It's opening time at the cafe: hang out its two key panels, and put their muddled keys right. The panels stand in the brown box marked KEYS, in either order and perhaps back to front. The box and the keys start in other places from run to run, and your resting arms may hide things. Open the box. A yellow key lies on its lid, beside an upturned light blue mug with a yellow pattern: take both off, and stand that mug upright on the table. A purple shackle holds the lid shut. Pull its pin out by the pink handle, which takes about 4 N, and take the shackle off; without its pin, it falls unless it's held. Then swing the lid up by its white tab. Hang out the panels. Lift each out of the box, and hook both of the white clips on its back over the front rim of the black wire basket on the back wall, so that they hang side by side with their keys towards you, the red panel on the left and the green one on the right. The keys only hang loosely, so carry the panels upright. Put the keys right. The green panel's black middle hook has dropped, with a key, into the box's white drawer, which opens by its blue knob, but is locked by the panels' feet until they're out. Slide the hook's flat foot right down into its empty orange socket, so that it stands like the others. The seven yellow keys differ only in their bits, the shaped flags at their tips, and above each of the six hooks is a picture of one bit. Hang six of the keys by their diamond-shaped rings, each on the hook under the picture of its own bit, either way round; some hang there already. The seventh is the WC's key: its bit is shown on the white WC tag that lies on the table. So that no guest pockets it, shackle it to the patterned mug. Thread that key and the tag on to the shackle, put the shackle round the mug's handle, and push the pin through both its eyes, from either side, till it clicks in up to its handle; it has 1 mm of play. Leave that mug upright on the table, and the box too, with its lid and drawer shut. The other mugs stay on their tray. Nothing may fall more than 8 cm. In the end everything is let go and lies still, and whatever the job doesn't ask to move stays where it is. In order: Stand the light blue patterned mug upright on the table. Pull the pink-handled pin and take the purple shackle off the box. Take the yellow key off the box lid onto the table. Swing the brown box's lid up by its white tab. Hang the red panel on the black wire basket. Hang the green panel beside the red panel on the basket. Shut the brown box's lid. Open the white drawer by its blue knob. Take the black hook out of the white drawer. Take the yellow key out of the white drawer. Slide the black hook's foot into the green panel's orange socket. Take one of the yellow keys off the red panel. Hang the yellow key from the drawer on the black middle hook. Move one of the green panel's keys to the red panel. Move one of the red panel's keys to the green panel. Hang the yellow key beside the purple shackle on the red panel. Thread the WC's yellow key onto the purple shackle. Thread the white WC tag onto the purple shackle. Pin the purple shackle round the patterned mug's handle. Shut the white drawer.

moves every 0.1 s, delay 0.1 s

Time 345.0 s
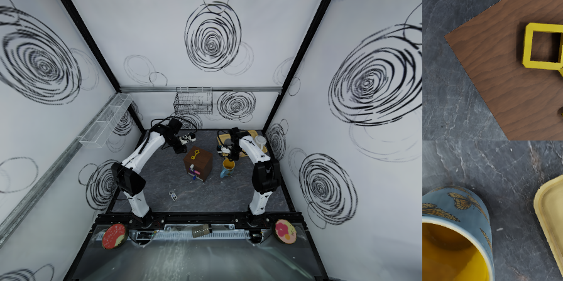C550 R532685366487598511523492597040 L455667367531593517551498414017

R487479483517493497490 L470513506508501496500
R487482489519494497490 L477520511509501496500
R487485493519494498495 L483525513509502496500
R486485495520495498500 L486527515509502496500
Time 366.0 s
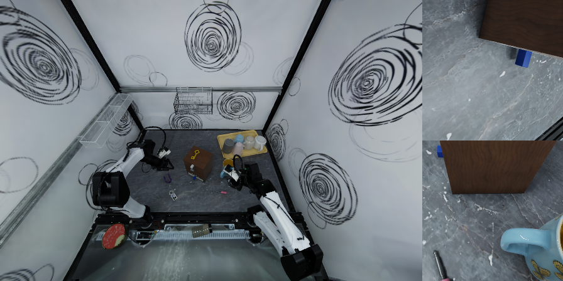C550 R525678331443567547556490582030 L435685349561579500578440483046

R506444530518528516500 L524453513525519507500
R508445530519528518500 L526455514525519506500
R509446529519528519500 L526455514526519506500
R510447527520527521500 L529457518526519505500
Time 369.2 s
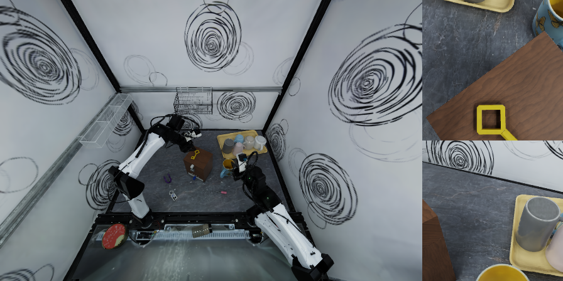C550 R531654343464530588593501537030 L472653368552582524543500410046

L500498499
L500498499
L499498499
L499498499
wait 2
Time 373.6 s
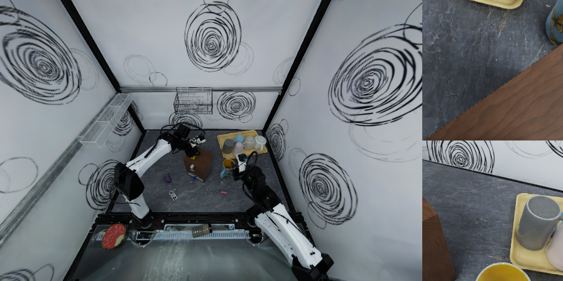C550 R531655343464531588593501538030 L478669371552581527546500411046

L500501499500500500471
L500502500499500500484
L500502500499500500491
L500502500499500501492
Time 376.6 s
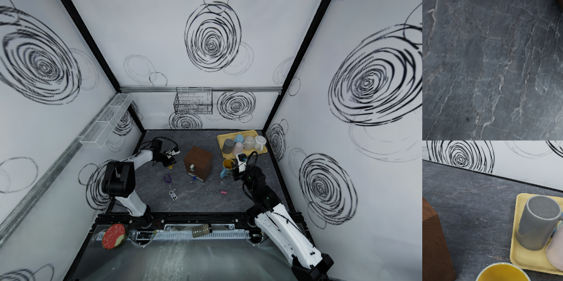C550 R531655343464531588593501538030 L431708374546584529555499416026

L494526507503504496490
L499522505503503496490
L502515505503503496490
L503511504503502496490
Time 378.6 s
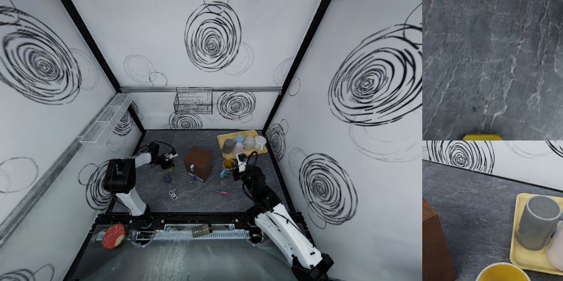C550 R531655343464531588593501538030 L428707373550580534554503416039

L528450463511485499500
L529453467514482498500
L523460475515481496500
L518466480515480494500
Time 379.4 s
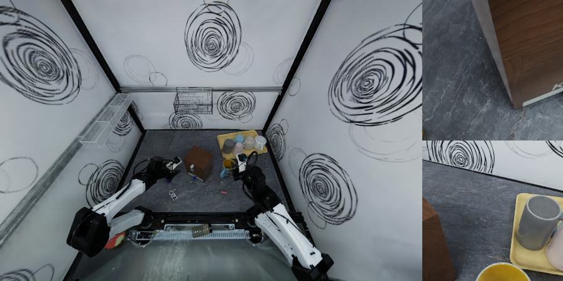C550 R531655343464531588593501538030 L446690349548567557567515427039

L511471492516482486500
L512469491517481483500
L516465488518482480500
L517461490518482477500
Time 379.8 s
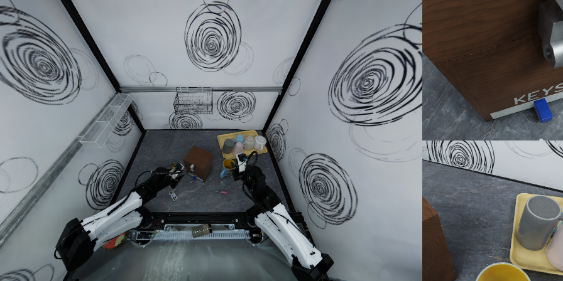C550 R531655343464531588593501538030 L455687338551553568573515433039

L506464502515481480500
L506461504514481478500
L510457502514481476500
L513455498514483475500
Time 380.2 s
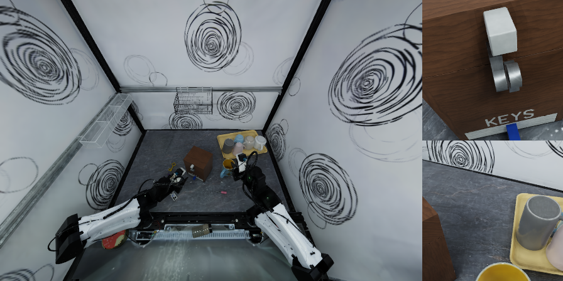C550 R531655343464531588593501538030 L461681334552539576580511441039

L511456498513484474500
L500465504509484480500
L494471507507486484500
L491476508505489488500
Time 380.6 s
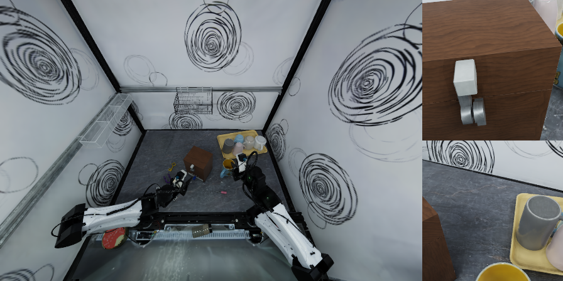C550 R531655343464531588593501538030 L466676332551527582584505446039

L492479506504491489500
L493482504504493491500
L494484504503494492500
L495486503503495494500
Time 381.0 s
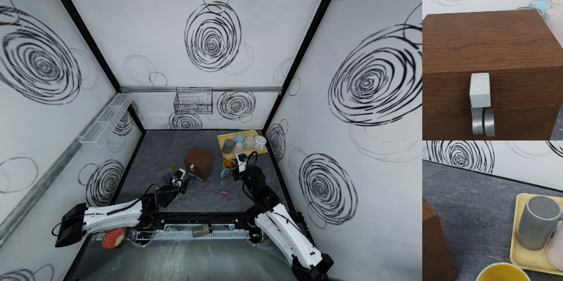C550 R531655343464531588593501538030 L465672333548522585587502450039

L496491502502497496500
L498496501
hold
hold
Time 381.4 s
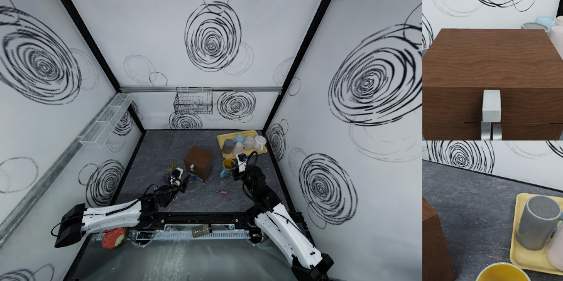C550 R531655343464531588593501538030 L464670334546518587588499453039

L501502499
L501502499
L501502499
L500502500
L500502500
L500502500
L500502500
L500502500
L501502499
L501502499
L500502500
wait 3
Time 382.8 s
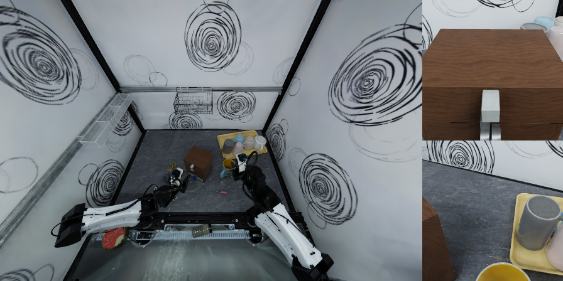C550 R531655343464531588593501538030 L464670334547518587588499453039

hold
hold
L503502509
L506503517500499500500
L506500516
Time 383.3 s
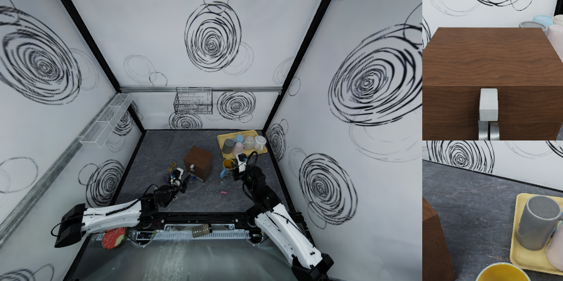C550 R531655343464531588593501538030 L464671334547519586588499453039

L509496516
L511486515503500495500
L510482517504500493500
L511480516505500494500
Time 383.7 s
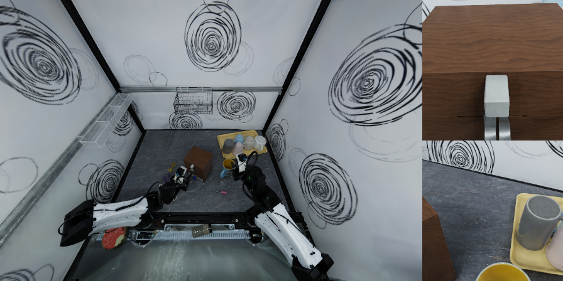C550 R531655343464531588593501538030 L465678339544526586589503454039

L512476515505500493500
L512474514506500492500
L511475514505500492500
L510476514505500493500
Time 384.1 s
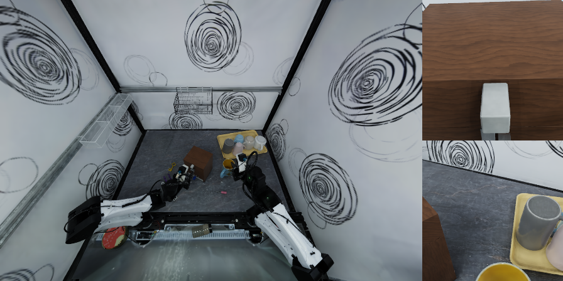C550 R531655343464531588593501538030 L467679342545525586588502453039

L510476514505500493500
L509476512505500493500
L508477510505500494500
L507477508505499494500
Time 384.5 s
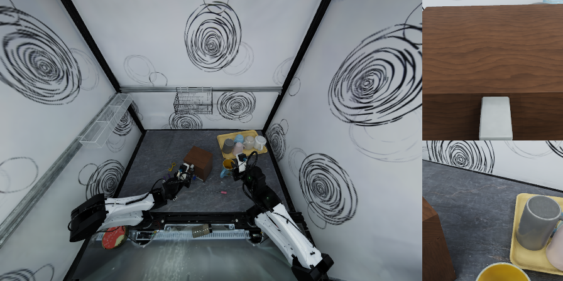C550 R531655343464531588593501538030 L468679344545525586588502453039

L506476507505499494500
L505477507505499494500
L505477507505499494500
L504481506504499495500
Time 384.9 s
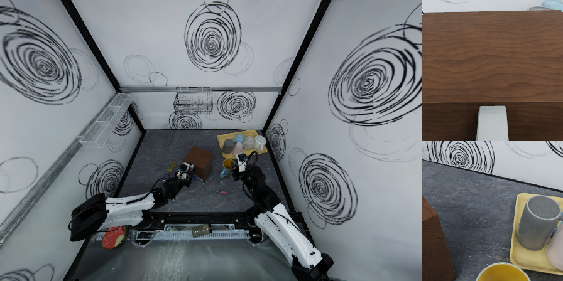C550 R531655343464531588593501538030 L469676344546522586588500453039

L502488504503499497500
L500496502
hold
hold
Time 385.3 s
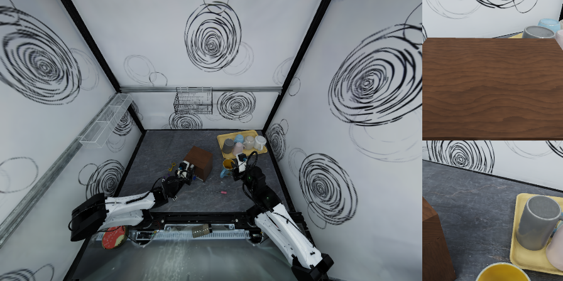C550 R531655343464531588593501538030 L470672345546518587588499453039

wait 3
L499501500500500500495
L499501500500500500495
L499501500500500500495
L500501499499500500495
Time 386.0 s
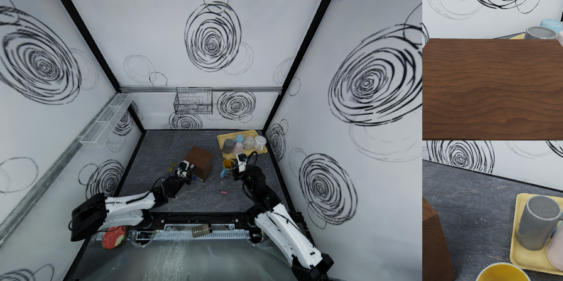C550 R531655343464531588593501538030 L470672346546518587589499454035

L500502499499500500495
L500501499499500500495
L500502499499500500495
L500502499499500501495
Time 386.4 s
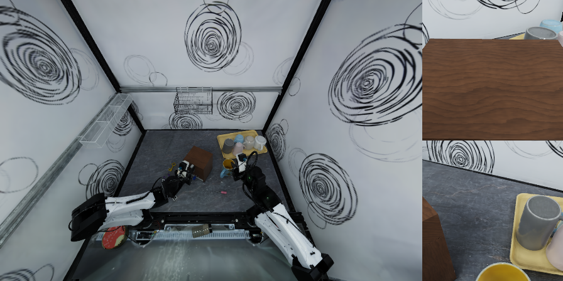C550 R531655343464531588593501538030 L470672346546518587589499454027

L500502499499500501495
L500502499500500501495
L500501499500500500495
L500500499500501500495
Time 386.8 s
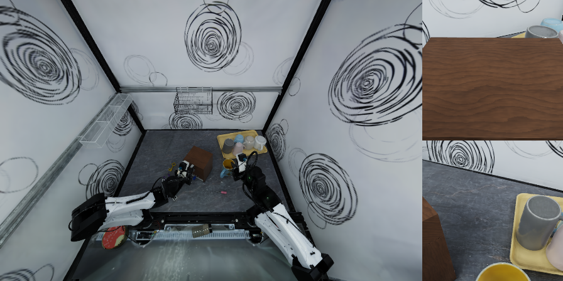C550 R531655343464531588593501538030 L470673346545519587589499454020

L500500500500501500495
L500500499500500500495
L500500500500500500495
L499500500500499500495
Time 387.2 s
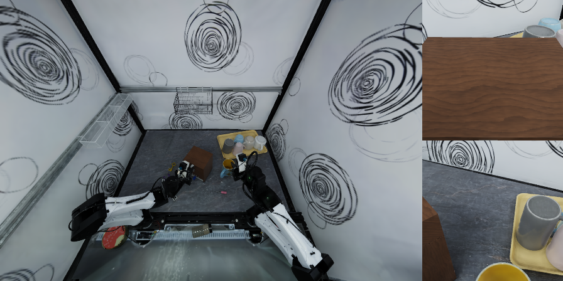C550 R531655343464531588593501538030 L470673345546519587588499453015

L499500501500499500495
L499500501500499500495
L499500501500499500509
L501489505496499502500
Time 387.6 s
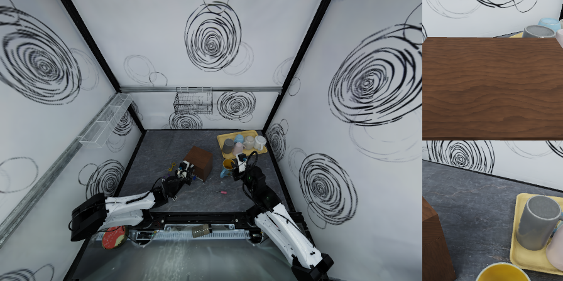C550 R531655343464531588593501538030 L470673345546519587588499453014

L503477509492499504500
L506465515489500506500
L508461518487501506500
L510468521485502508500
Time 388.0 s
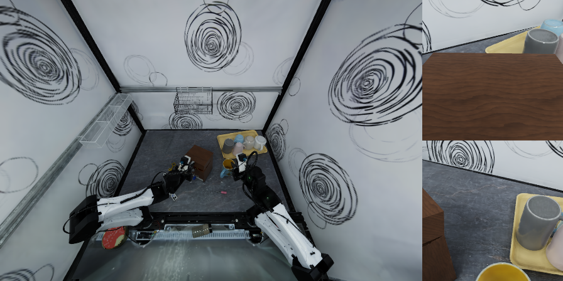C550 R531655343464531588593501538030 L472661350544526586589499454014

L511476522483501509500
L513480526482501509500
L513483527482501508500
L514487529482502508500
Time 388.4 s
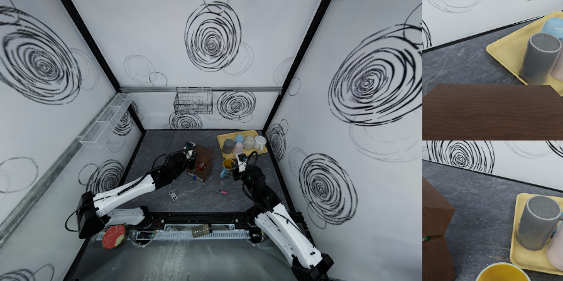C550 R531655343464531588593501538030 L476652358541540582589500455014

L515490530483502508500
L510496519487502505500
L510499520487501505500
L512500523486502505500
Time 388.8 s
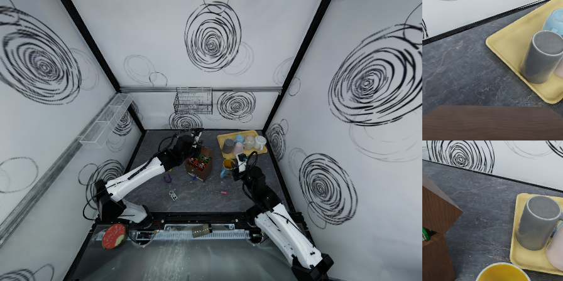C550 R531655343464531588593501538030 L481647367538554575589501455014

L511500521489501504500
L511503521490501504500
L508506516489502504500
L510505520489502504500
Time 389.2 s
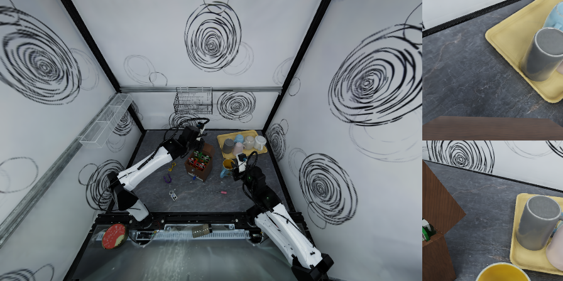C550 R531655343464531588593501538030 L485645375535563570589501455014

L508506516492501502500
L506507512493501502500
L505507510494501502500
L506507511494501501500
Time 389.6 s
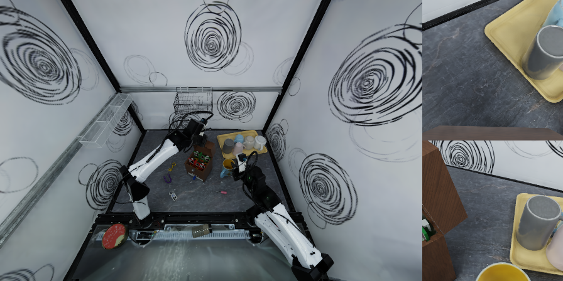C550 R531655343464531588593501538030 L488645380532569565589501455014

L506508510495501501500
L505508510496501500500
L505508510496501500500
L506508511496501500500
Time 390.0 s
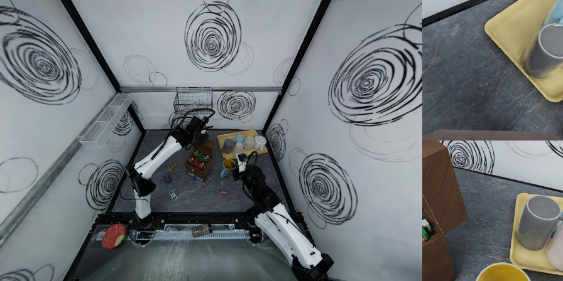C550 R531655343464531588593501538030 L489646383531571563589501455014

L505508510496501500500
L504507507497501500500
L503506504
L502506503
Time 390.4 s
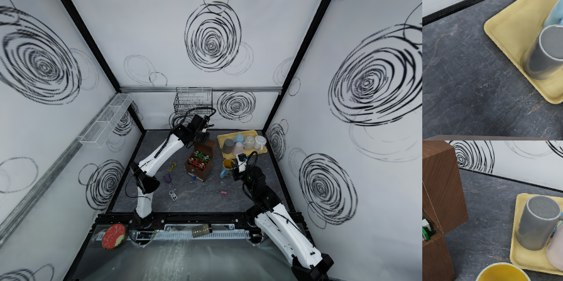C550 R531655343464531588593501538030 L490646384531573562589500455014

L502506503
L502506503
L502506503
L501505502
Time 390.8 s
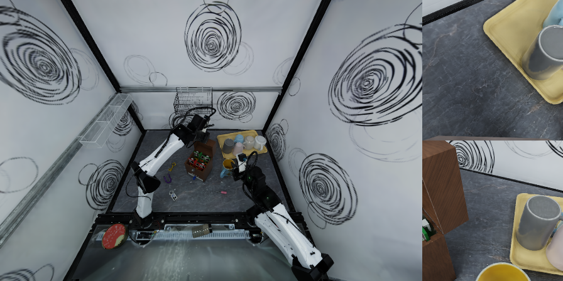C550 R531655343464531588593501538030 L490646385531573561589500455014

L501505501
L500505500
L500505500
L500505500
L500505499
L500504499
L500505499
L500504500
L500504500
L500504499
L500504499
L499504499
L500504499
L499504499
L500504499
L499504499
L499504499
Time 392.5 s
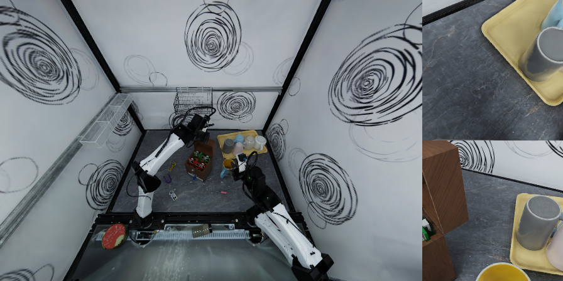C550 R531655343464531588593501538030 L491646386532573561589499454014

L499504499
L499503498
L499503498
L499503498
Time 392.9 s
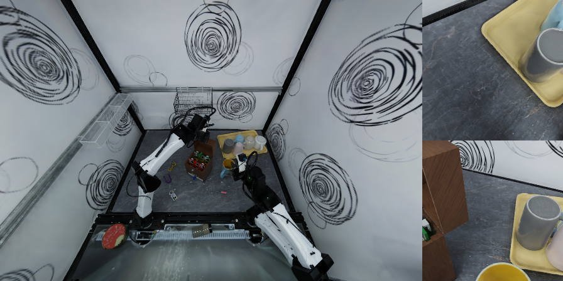C550 R531655343464531588593501538030 L491646386532572561589499454014

L499503498499500501523
L499503498499500501523
L500498500501500500512
L499493500
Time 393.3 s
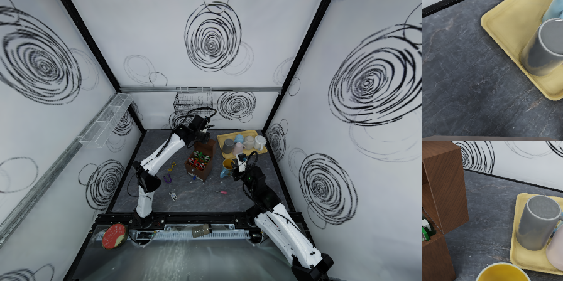C550 R531655343464531588593501538030 L491649385531575559589499454036

L499493500
L499493500
L500484499506500497500
L501476497511500494500
L499467493514500492500
L497458491516500491500
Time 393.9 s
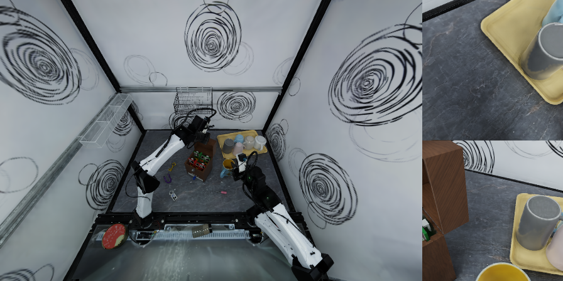C550 R531655343464531588593501538030 L490649385532572561589499454036

L493453483514499492500
L492449475514500492500
L496451479512500492500
L493454476514501490500
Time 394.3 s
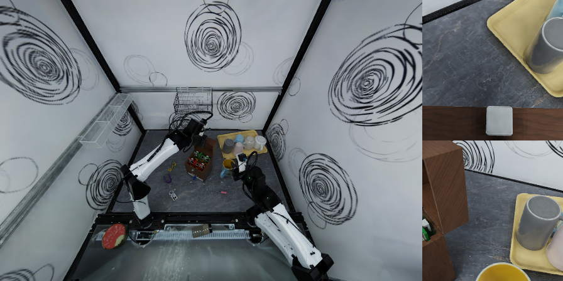C550 R531655343464531588593501538030 L486645377532569564589501454036

L491461475515500489500
L489474471517501489495
L493472473522501486495
L496476478525501483500
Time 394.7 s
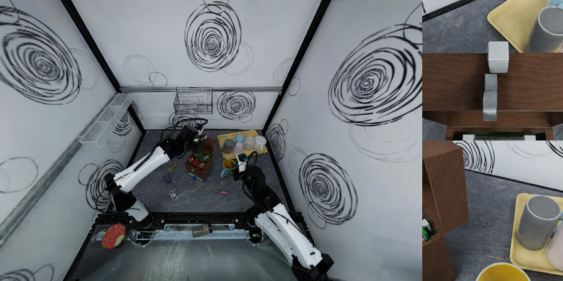C550 R531655343464531588593501538030 L480646368533567567588502453033

L498479483527500482500
L500484487527500481500
L501485488528500481500
L505474495524500482500
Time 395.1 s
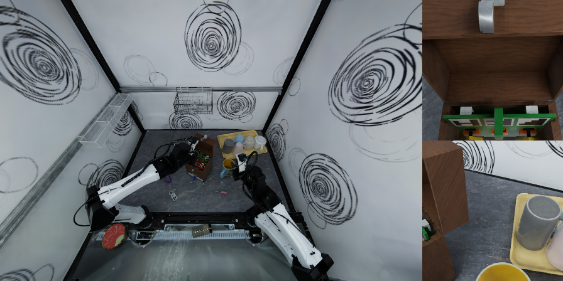C550 R531655343464531588593501538030 L475656359538555574588504453032

L504473494524500482500
L503474492525500480500
L500479489522500483500
L499480487522500483500
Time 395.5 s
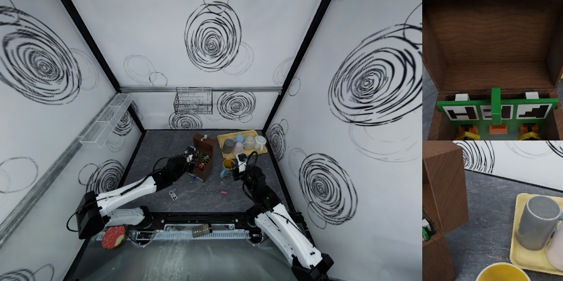C550 R531655343464531588593501538030 L473666353542542580588505452032

L499478487523499481500
L498478487521499482500
L497478488520499482500
L498472491519499482500
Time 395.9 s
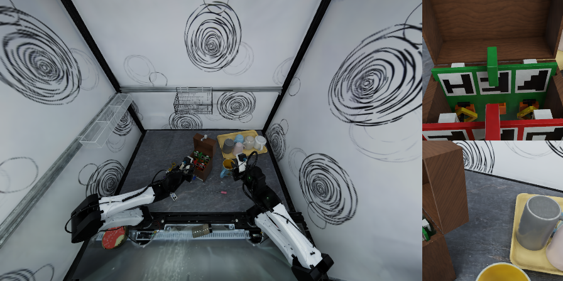C550 R531655343464531588593501538030 L471673348544533584588506452032

L498474490518499483500
L499472492516499484500
L501471495514499484500
L502472498512500485500
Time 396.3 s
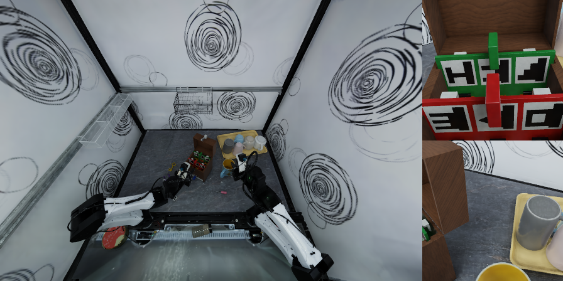C550 R531655343464531588593501538030 L468676345545523586588505453032

L503476499511500487500
L504479498510500489500
L504480497509500489500
L504479497509501489500
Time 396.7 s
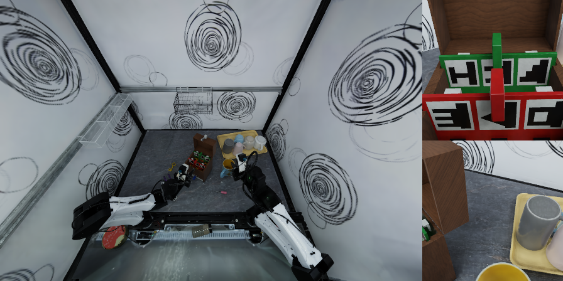C550 R531655343464531588593501538030 L468678344545518588589504454032

L503480498509501489500
L503478498508501490500
L504476499508501490500
L505473499507501490500
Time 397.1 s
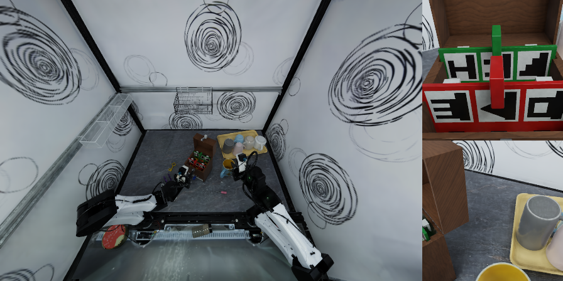C550 R531655343464531588593501538030 L467679343545515588589503454032

L505474499507501491500
L504477499506501492500
L505477499506501492500
L504479499505500493500
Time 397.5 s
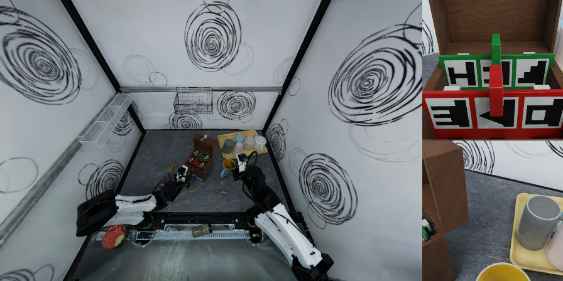C550 R531655343464531588593501538030 L468678343546513588589502454032

L503482500504500494500
L502486501503500496500
L501489501503500497500
L501493501
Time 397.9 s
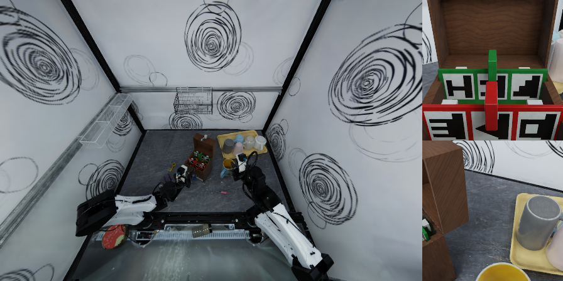C550 R531655343464531588593501538030 L468674343547508588588500453032

L501495501
L501498501
hold
hold
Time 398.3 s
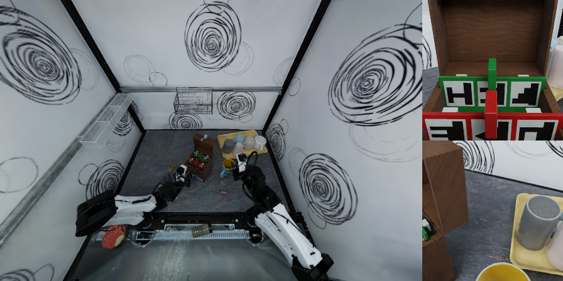C550 R531655343464531588593501538030 L468673343547506588588499453032

L504501510
L507502518
L507503516
L508504515
L509502512
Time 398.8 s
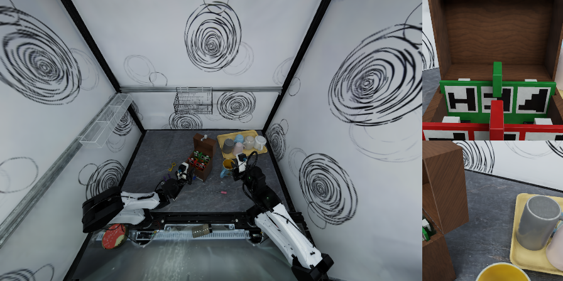C550 R531655343464531588593501538030 L470674347545507589589500455032

L509502512
L508501511
L507500509
L506501509
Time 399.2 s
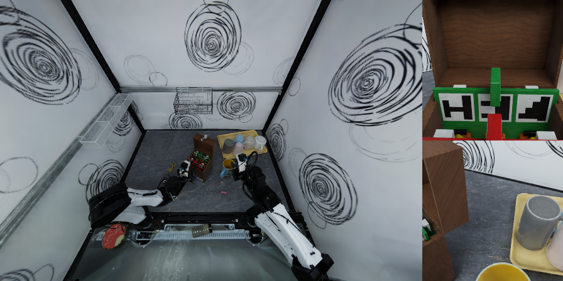C550 R531655343464531588593501538030 L472674351545507589589500455032

L506502509
L505503509
L506503509
L504503506
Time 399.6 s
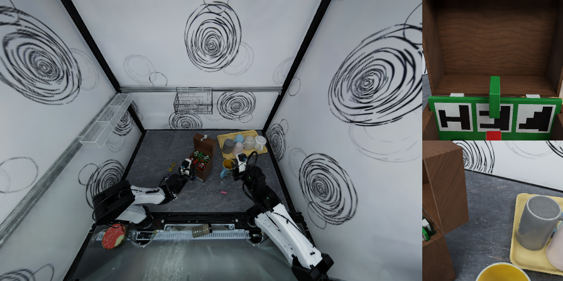C550 R531655343464531588593501538030 L474674354545506589589499455032

L503503504
L501503502
L501503502
L501503502
